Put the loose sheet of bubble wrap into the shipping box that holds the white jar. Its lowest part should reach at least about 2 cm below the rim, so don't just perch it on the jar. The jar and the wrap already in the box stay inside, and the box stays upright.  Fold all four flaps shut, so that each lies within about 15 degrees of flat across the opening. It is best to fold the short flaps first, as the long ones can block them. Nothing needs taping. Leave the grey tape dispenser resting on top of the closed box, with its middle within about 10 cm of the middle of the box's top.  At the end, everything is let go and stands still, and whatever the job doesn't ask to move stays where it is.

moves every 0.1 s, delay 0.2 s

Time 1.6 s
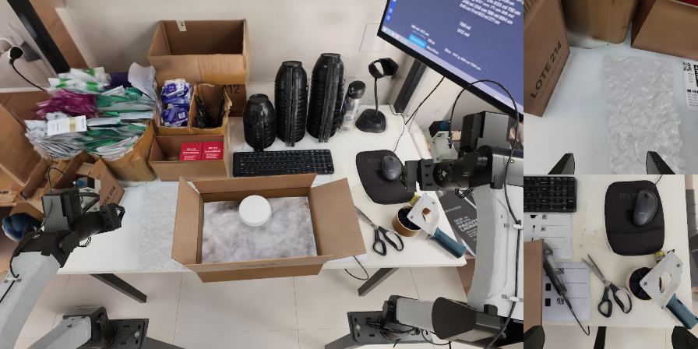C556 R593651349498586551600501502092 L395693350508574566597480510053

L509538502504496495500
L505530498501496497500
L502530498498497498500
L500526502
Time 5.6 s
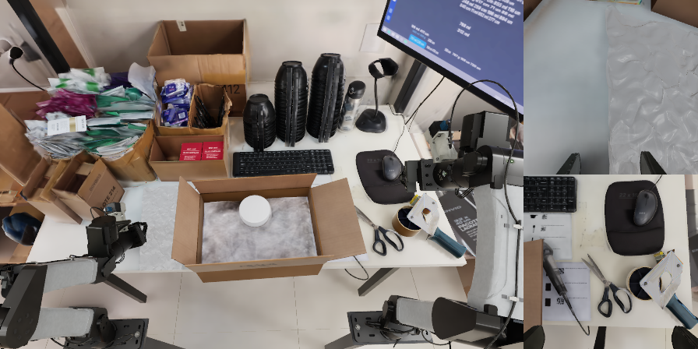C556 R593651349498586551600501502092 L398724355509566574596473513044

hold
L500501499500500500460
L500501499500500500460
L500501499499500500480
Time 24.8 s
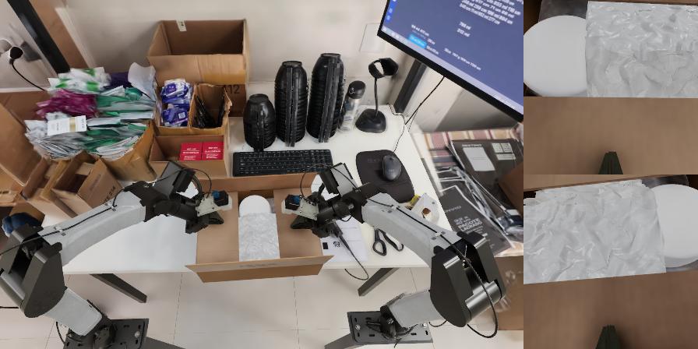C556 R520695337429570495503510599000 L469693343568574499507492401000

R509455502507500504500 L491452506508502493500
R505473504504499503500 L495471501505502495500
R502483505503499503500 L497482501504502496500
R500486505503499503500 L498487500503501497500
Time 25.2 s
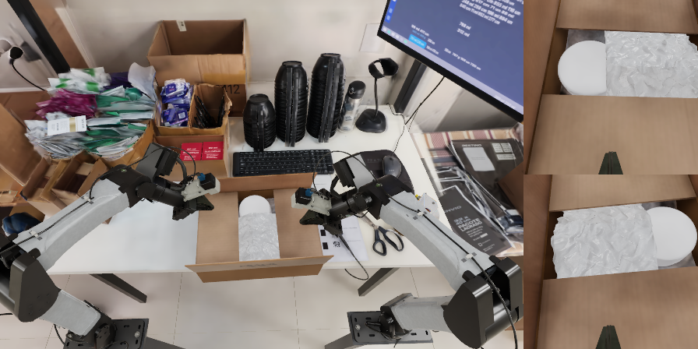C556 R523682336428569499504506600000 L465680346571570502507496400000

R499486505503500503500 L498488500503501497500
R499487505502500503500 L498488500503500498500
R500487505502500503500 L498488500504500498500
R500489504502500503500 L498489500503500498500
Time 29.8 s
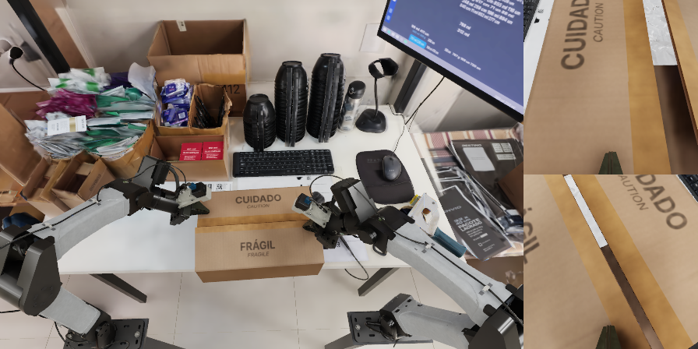C556 R526692337440575528543501590000 L460694349577564504505500400000

R506525498496506494500 L500512493497500503500
R511506496495512493500 L492490493497500503500
R516488494494518492500 L483468492497500503500
R522472497494523492500 L473449493
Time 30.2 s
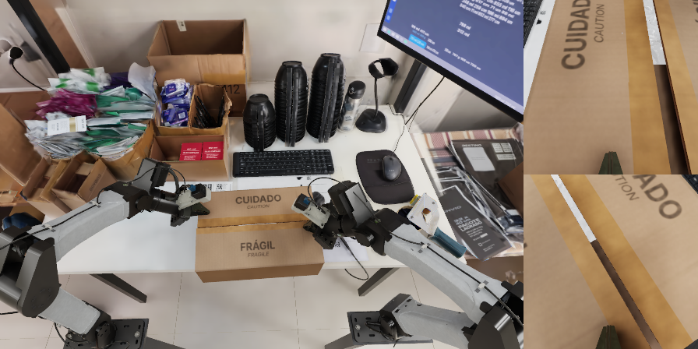C556 R528695337444577529548502588000 L460695348577564504506499400000

R523458505498526494500 L469435501506500499500
R527461506498527493500 L466433500508501497500
R529468505497527492500 L466438497507503497500
R522480506499521494500 L477456499507504497500
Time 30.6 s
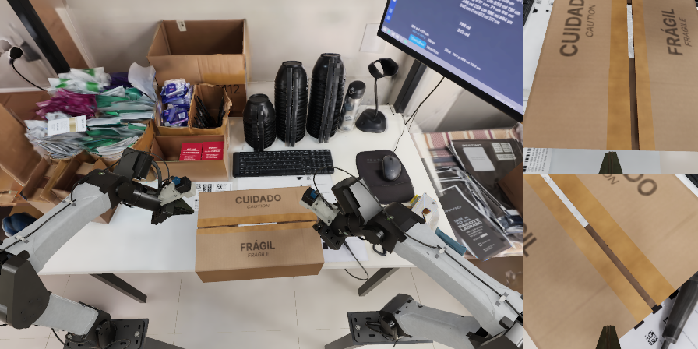C556 R535683334456584532564505576000 L448679344574567501509493401000

R515489507500516496500 L489472502507504497500
R511498505500511496500 L496484500505504498500
R510500504499509495500 L496487499503502499500
R509499504500508495500 L496487500
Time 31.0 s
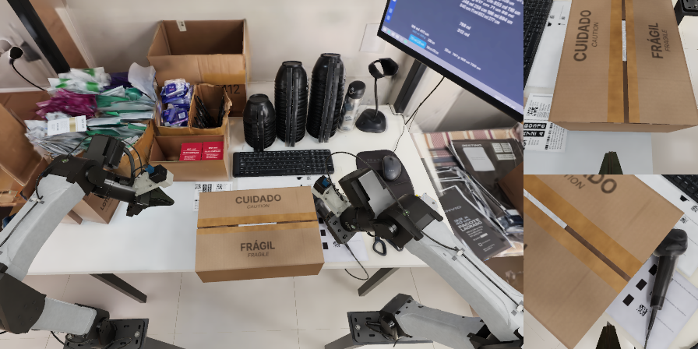C556 R539676334463586537575504566000 L442668343575566503507496400000

R508499504500507496500 L496487500
R507501504500506496500 L498489500
R506503503500505496500 L499491501
R505504504500504496500 L500493500
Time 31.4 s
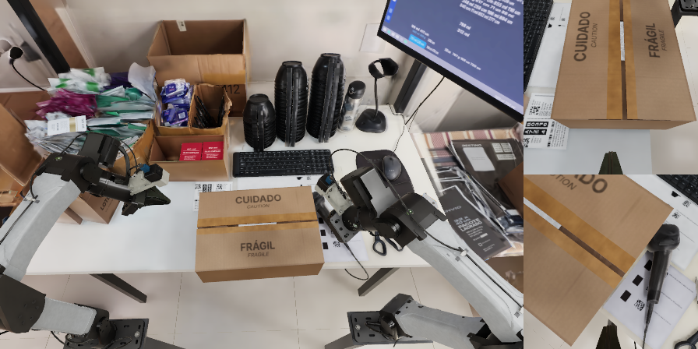C556 R541675334465586538578504563000 L440666343575566503507497400000

R505504504500504496500 L500493500
R505504504500504496500 L501493500
R505505503500504496500 L501493500
R504505503500503497500 L500495501
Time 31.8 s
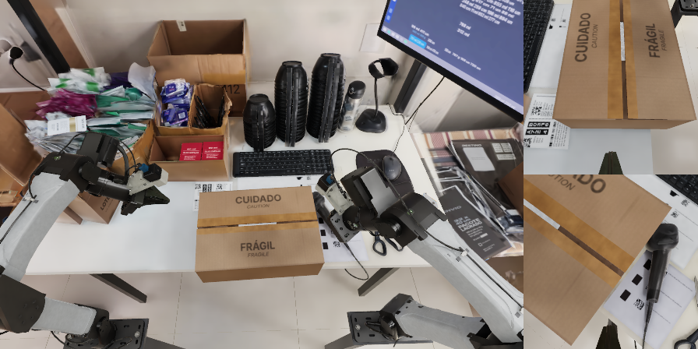C556 R541675334466586538578503562000 L440666343575566503506498400000

R502504502499502497500 L500498500
R501503500
R499502500
hold
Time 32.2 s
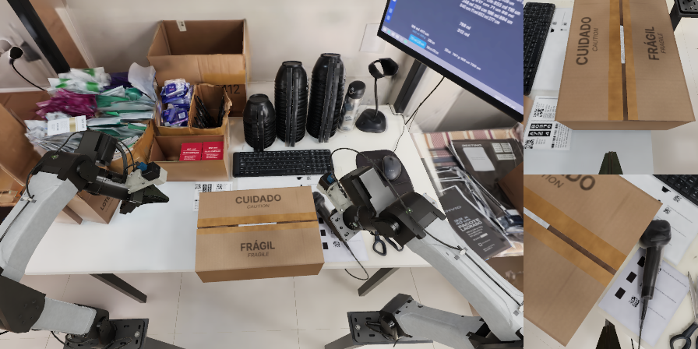C556 R542676335471587539580501560000 L440664343576565503506498400000

hold
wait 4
R514504500501499502516
R529507500502499503516
R540512499502497503511
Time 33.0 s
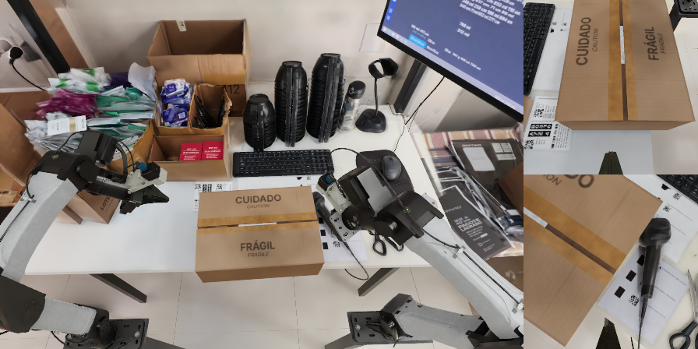C556 R543676335471587539581500559004 L440664343576565503506498400000

R539515496502494504517
R536518495501491504517
R534518495501489504508
R532518494502488505517
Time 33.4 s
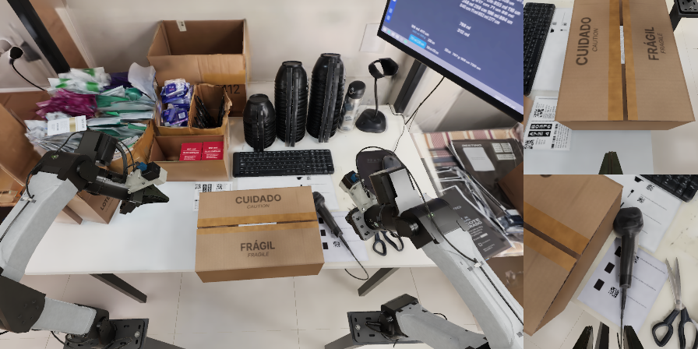C556 R561678337471585544584501554031 L440664343576565503506498400000

R531518493502487505517
R530518492502487505508
R528516493504487506517
R528517495504487507517
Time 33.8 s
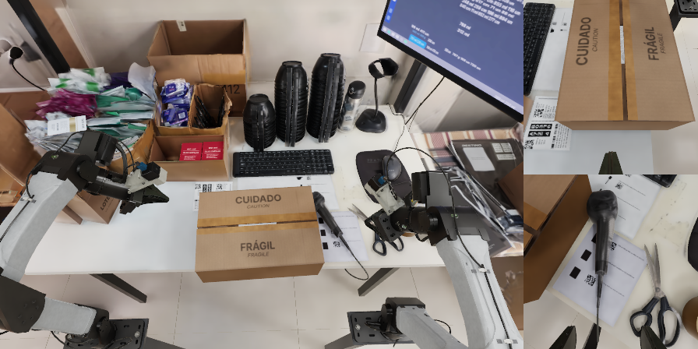C556 R574681337469584545584503554047 L440664343576565503506498400000

R528518495504487507508
R528517497505487507517
R529515498506487507517
R530512500508488506508
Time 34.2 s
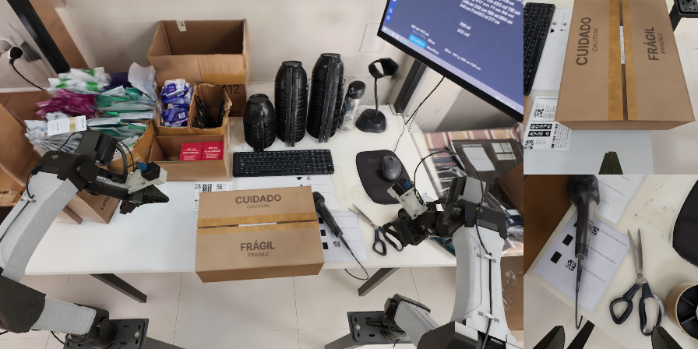C556 R588686336463582543582507556072 L440664343576565503506498400000

R531509502510489505509
R533507504511491504509
R533508505511492503505
R533511504510493503500
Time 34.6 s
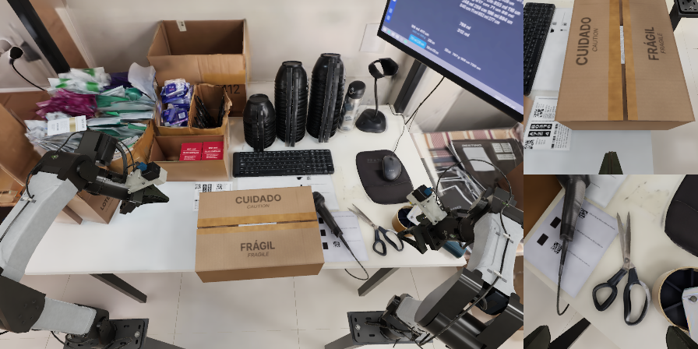C556 R600692336456580542579512560088 L440664343576565503506498400000

R533513504510494504500
R533515503509494504500
R534516503509495504500
R534516503509496503500
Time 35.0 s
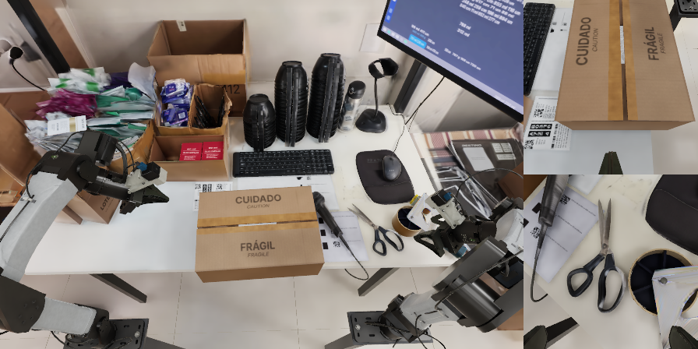C556 R614699337451576543576512564088 L440664343576565503506498400000

R534516503509496503500
R531514503509497504500
R527512503508497504500
R522510503508498503500
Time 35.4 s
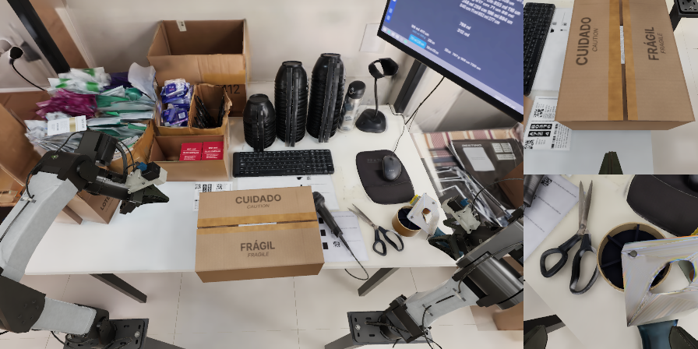C556 R625705337449574544574512566088 L440664343576565503506498400000

R518507502507499502500
R514505502506499503500
R510503501506500503500
R508503501505500503500
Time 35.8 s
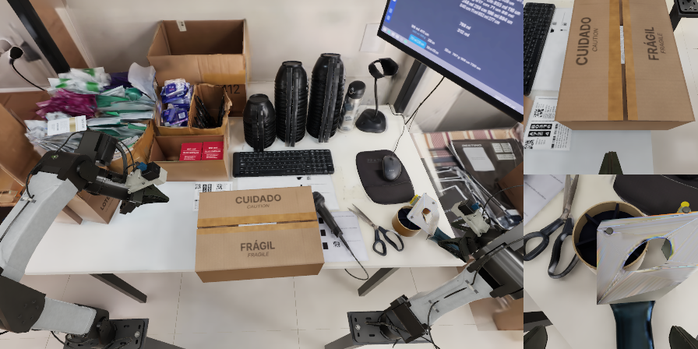C556 R633708338447572545572511568088 L440664343576565503506498400000

R506503501505501503500
R507503501505501503500
R506503501505501504500
R507503501505501504500
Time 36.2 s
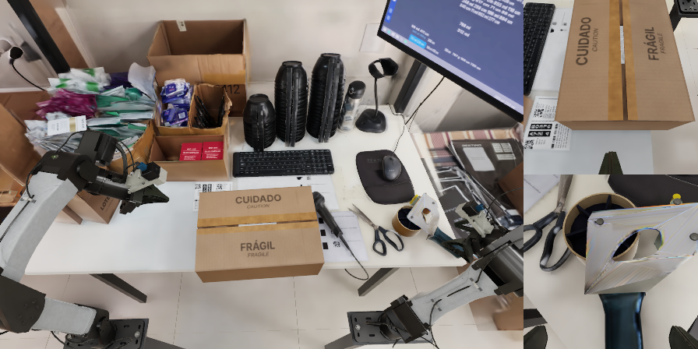C556 R635710338446572545572511569088 L440664343576565503506498400000

R506502501505501504500
R503501500504501503500
R501499500504501503500
R499499500504502503500
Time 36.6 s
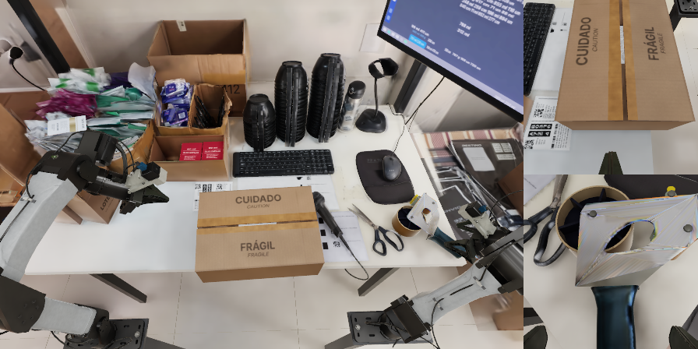C556 R637711338446571545571511569088 L440664343576565503506498400000

R499499500504502503500
R499499500504502503500
R499500500504502504500
R498500500503501503500
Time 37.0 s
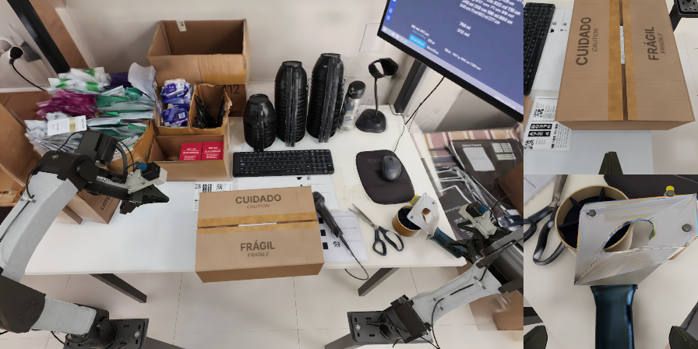C556 R637711338446571546571510569088 L440664343576565503506498400000

R497501500502501503500
R497500500
R497501499
R497502499
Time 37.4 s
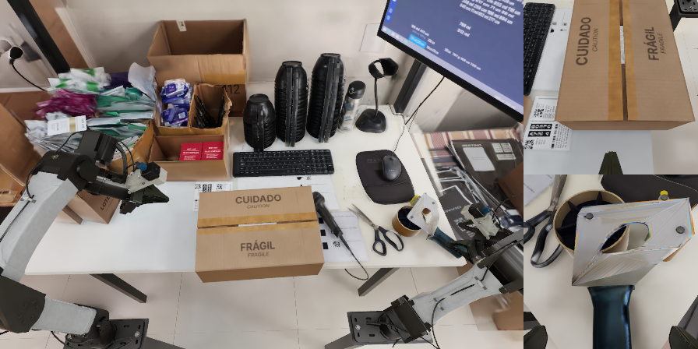C556 R638710339445568548572509569088 L440664343576565503506498400000

R497502499
R498502499
R499502499
hold
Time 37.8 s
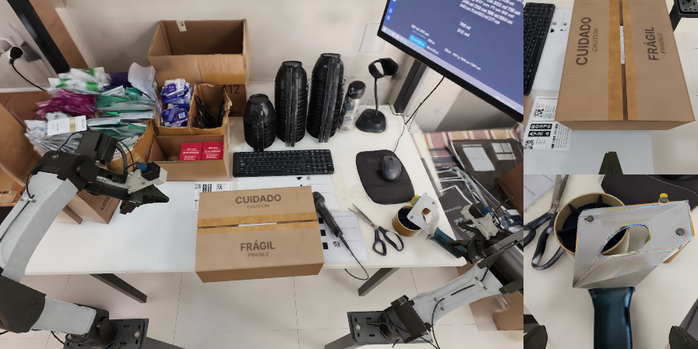C556 R637710339445568549572510568088 L440664343576565503506498400000

R496513502500501501500
R494522505501501501500
R494526507502502502500
R495522508502502502500
R495516508501502502500
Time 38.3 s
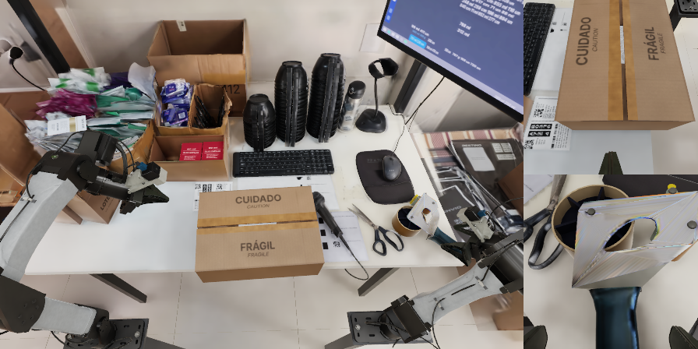C556 R636717339444567550573510568088 L440664343576565503506498400000

R496508508
R495505509
R495505511
R494505511
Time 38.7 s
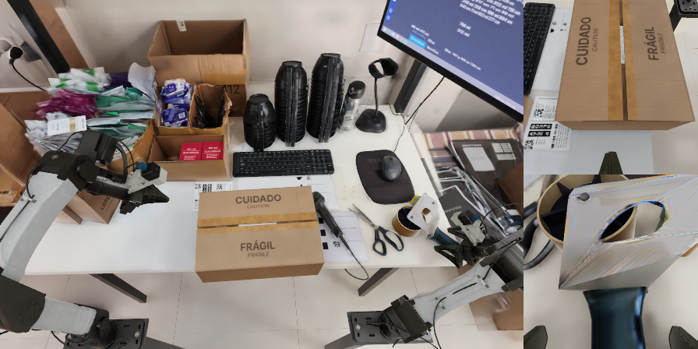C556 R635721339444565551574511567088 L440664343576565503506498400000

R494504511
R495504510
R495504510
R495503509
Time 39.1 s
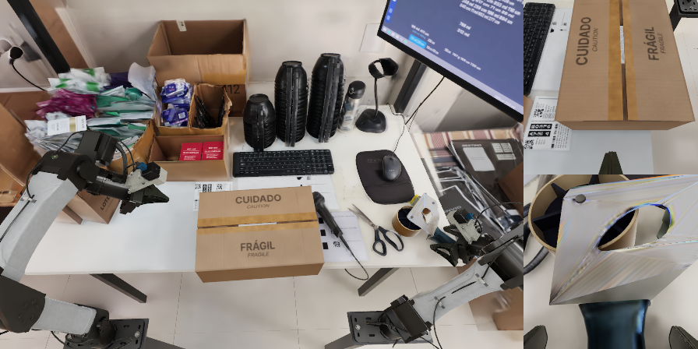C556 R633723341444565551573511567088 L440664343576565503506498400000

R497502508
R499500507
R500499506
R500499505
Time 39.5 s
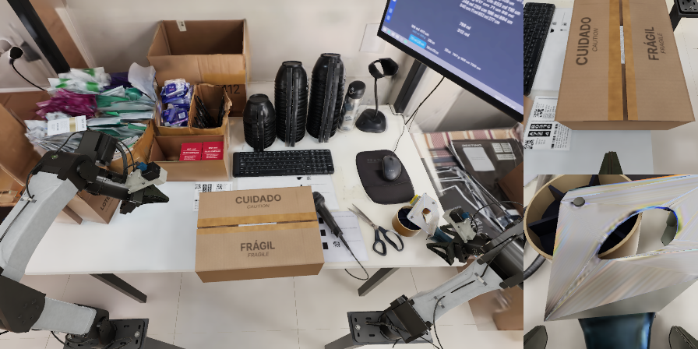C556 R631724342443565551574512567088 L440664343576565503506498400000

R500500505
R500500506
R500499504
R500499502
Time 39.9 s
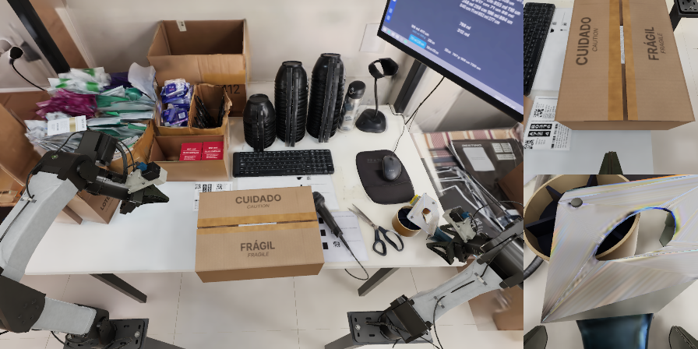C556 R631724343444565551574511567088 L440664343576565503506498400000

hold
hold
R501499501501501499460
R501499501501500499460
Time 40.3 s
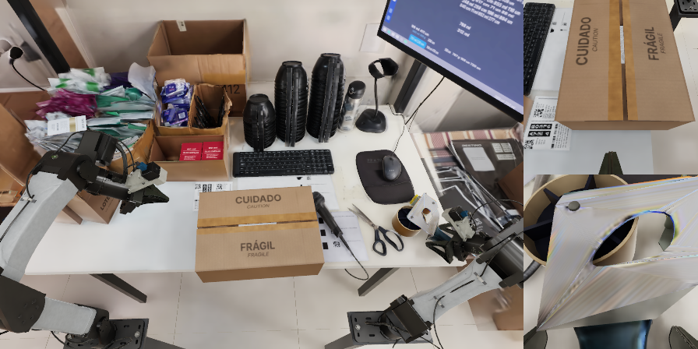C556 R631724343444565551574512567088 L440664343576565503506498400000

R499499500501500500460
R500498500501500500460
R500498500501500500460
R500498500501500500460
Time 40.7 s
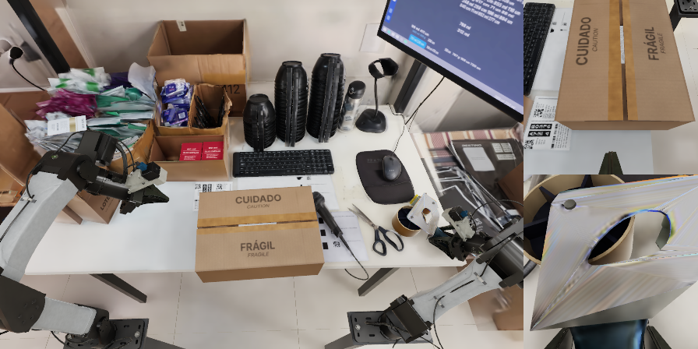C556 R632724344444565552574511566052 L440664343576565503506498400000

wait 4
R499475500
R498452500
R496433502501501498490
R500423510505502493490
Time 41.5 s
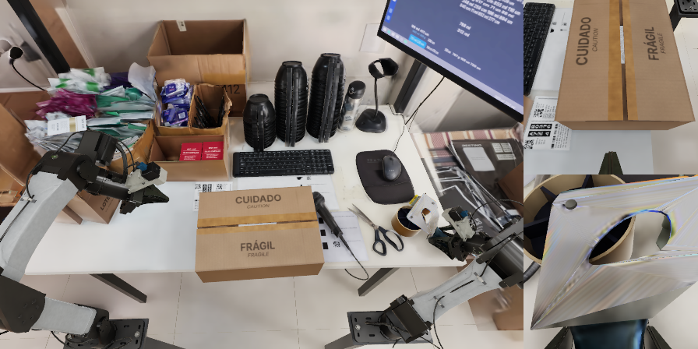C556 R628721342440564549573518566051 L440664343576565503506498400000

R489424515506505491490
R474430516505508493490
R460435515503511497490
R453439513502513500490
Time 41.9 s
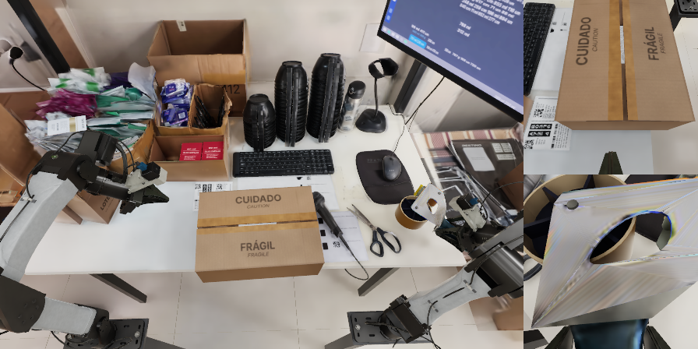C556 R625700343448569550575509566051 L440664343576565503506498400000

R452443513502514502490
R454444513501515503490
R463454510501514504490
R472464508500512505490
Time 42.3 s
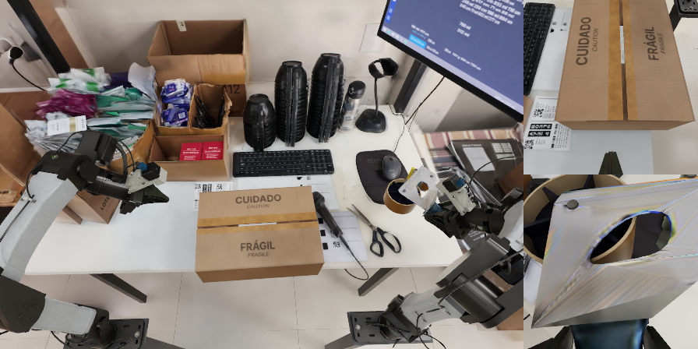C556 R609683346456571555580504559051 L440664343576565503506498400000

R486478505500509505490
R495486505500506504490
R500489505502504502490
R499488505504502500490
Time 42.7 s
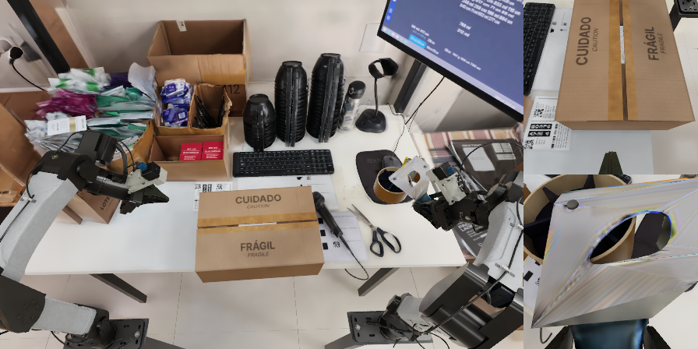C556 R603677347459571557585508552051 L440664343576565503506498400000

R499487505504501500490
R498487505505501500490
R499487505505500500490
R499488505505500499490
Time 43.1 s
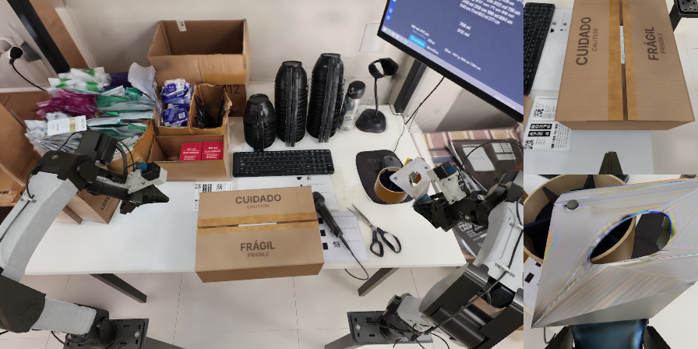C556 R603677347460572557586509550051 L440664343576565503506498400000

R499490504504499500490
R499491504503499500490
R500493503
R500495502
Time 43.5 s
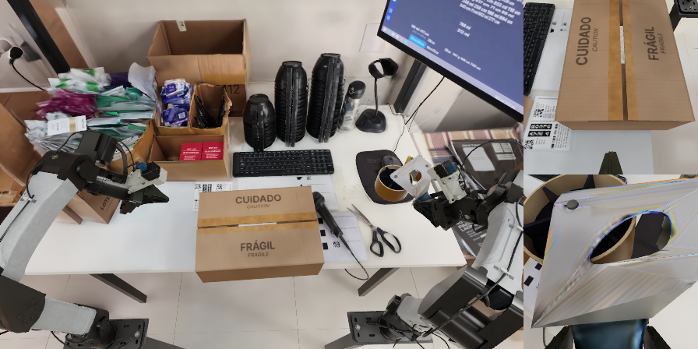C556 R603675347460571558586508550051 L440664343576565503506498400000

hold
hold
hold
hold
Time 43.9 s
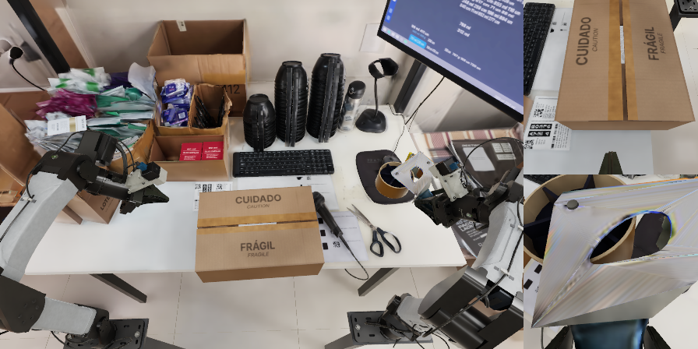C556 R603674348460569560586507550051 L440664343576565503506498400000

hold
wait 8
R485502501500499500490
R470502502500497500490
R459502502499497501490
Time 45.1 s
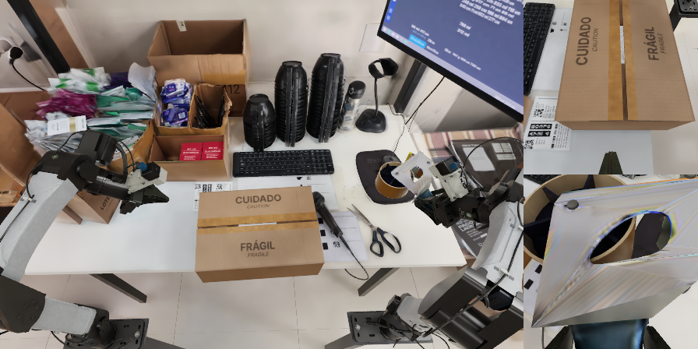C556 R602674348459570559586507551051 L440664343576565503506498400000

R469505497497501502490
R471508497496503502490
R469511498495503502490
R462512497494502502490
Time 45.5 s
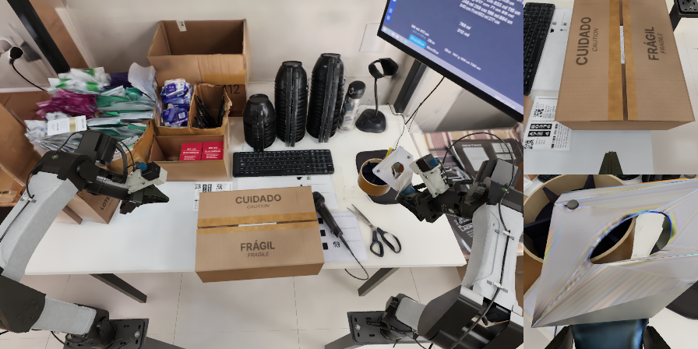C556 R589671351455568558581504558051 L440664343576565503506498400000

R474511497494504502490
R476511498494505501490
R473512500495505500490
R466512500495504500490
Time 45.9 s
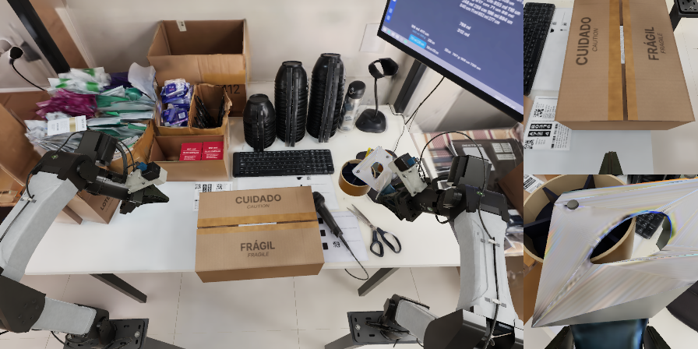C556 R576671351451568555578507562051 L440664343576565503506498400000

R478511499495505500490
R480511499496506499490
R477511500497506498490
R469511499497505498490
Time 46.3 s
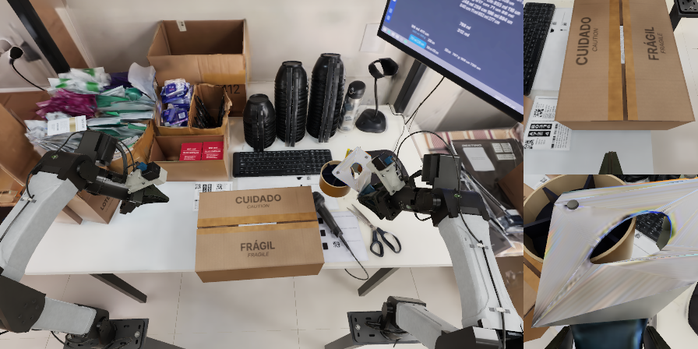C556 R564672351447568551575509565051 L440664343576565503506498400000

R481510499497506498490
R484510498498507497490
R481511498499507496490
R472510496500505496490
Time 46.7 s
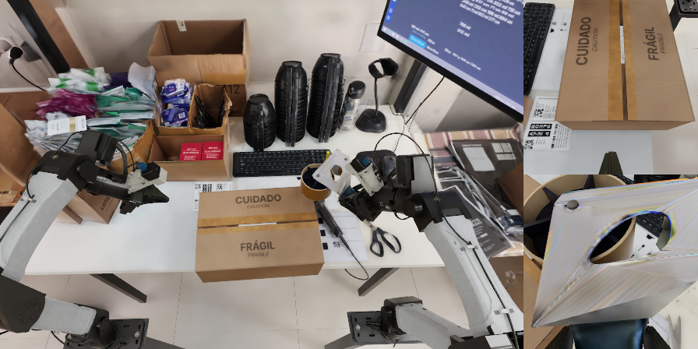C556 R551673350444568547572512569051 L440664343576565503506498400000

R484509498500506497490
R485509500500508496490
R482510502501508496490
R473511500501506496490
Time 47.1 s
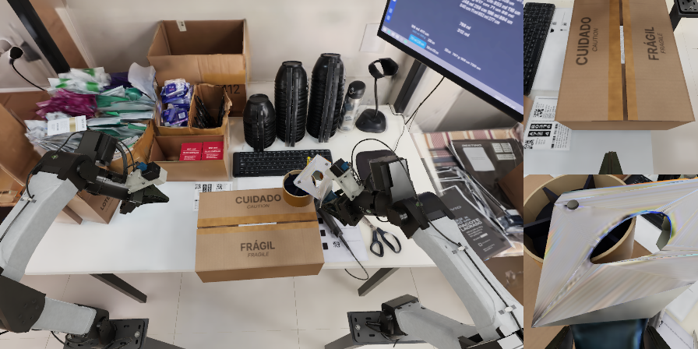C556 R538673346441569543567512573051 L440664343576565503506498400000

R484512504501507496490
R485513505501508495490
R482511507502508495490
R473509505503507496490
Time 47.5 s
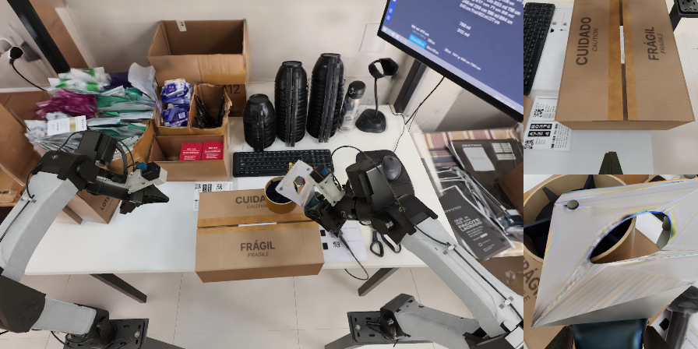C556 R528674343440569539564513576051 L440664343576565503506498400000

R483506508503508496490
R482502510505509497490
R478498512507509498490
R469495512507507499490
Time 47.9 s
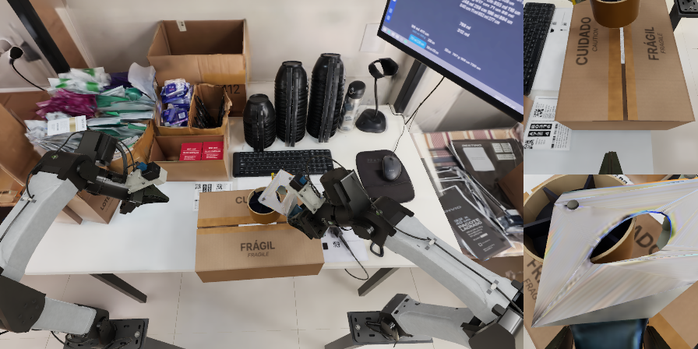C556 R518679338440573534561514578051 L440664343576565503506498400000

R479492514507508499490
R481498516508509500490
R479504517509510500490
R477509517508510500490
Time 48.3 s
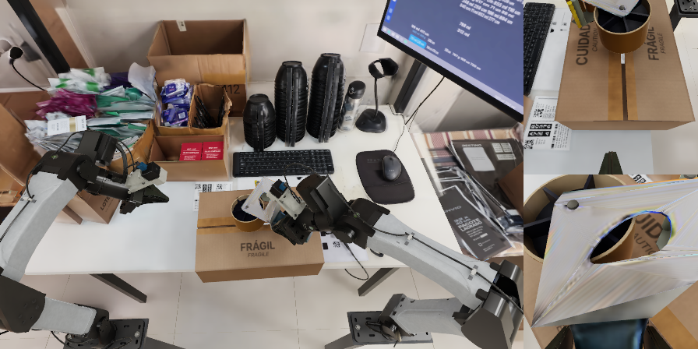C556 R507681336439573531557514581051 L440664343576565503506498400000

R488509515506510498490
R497511517506511498490
R502510520508512499490
R503514519508511499490
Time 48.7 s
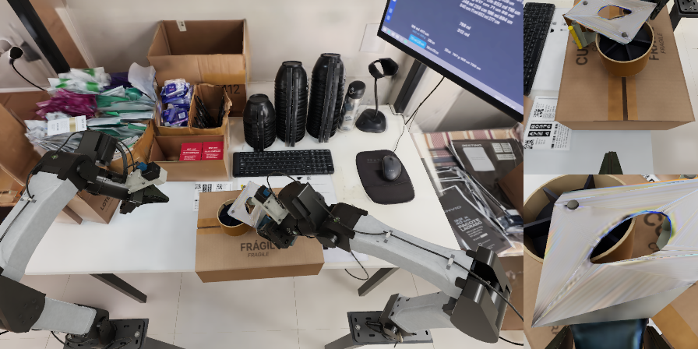C556 R499685335438573530556514582051 L440664343576565503506498400000

R507521515506511497490
R509524513505510495490
R509519514505510496490
R510514515506510497490
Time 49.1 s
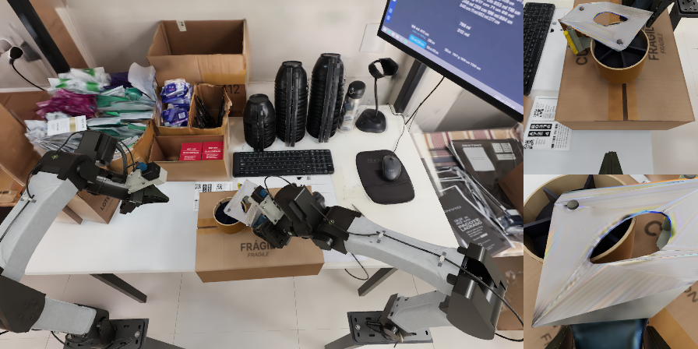C556 R496689336437571532557514581051 L440664343576565503506498400000

R510513515506510497490
R512515514505510496490
R512517514505510496490
R512517513505510496490
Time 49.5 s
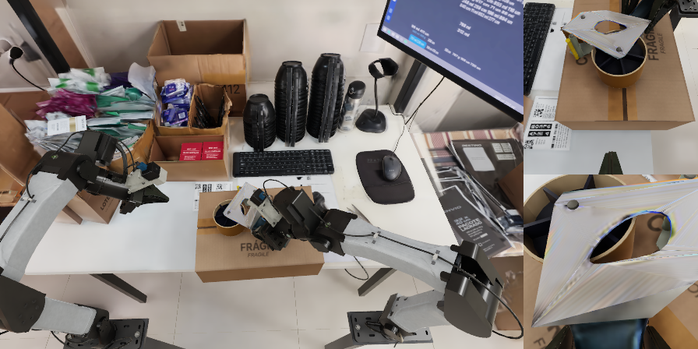C556 R496690337436570532556514581051 L440664343576565503506498400000

R513516513505510495490
R513515513504510495490
R513515513504510495490
R513514512504510495490
